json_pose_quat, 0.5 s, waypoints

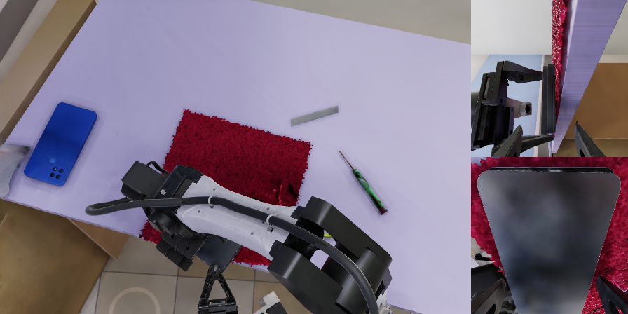R 211 57 17, 5 -7 -100, 79 -61 8, 92. L 141 34 9, 100 7 0, 0 0 -100, 50. Camera -6 2 946, 36 -1 -93, -2 -100 0
{"right": {"position": [0.211, 0.057, 0.017], "rotation": [0.043, 0.898, 0.439, 0.006], "gripper": 0.092}, "left": {"position": [0.141, 0.034, 0.009], "rotation": [0.517, -0.518, 0.482, -0.482], "gripper": 0.050}}

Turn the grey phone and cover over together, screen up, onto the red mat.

{"right": {"position": [0.210, 0.069, 0.022], "rotation": [-0.008, 0.898, 0.439, 0.002]}, "left": {"rotation": [0.517, -0.518, 0.481, -0.482]}}
